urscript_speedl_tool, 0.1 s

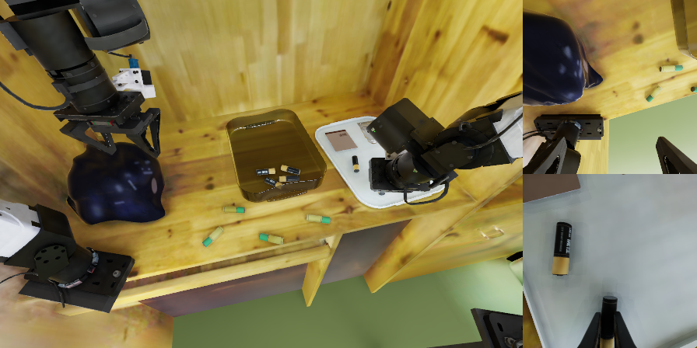R 247 413 320, 7 87 49, 99 -2 -11, 14. L -241 238 280, 0 100 -1, 98 0 -17, 85. Camera 439, -6 75 66, 100 7 0

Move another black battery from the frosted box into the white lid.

speedl(in_tool([-0.003, -0.003, 0.002, 0.00, 0.00, 0.00]), a=5) # right
rq_move(255) # right
speedl(in_tool([0.000, 0.000, 0.000, 0.00, 0.00, 0.00]), a=5) # left
rq_move(25) # left
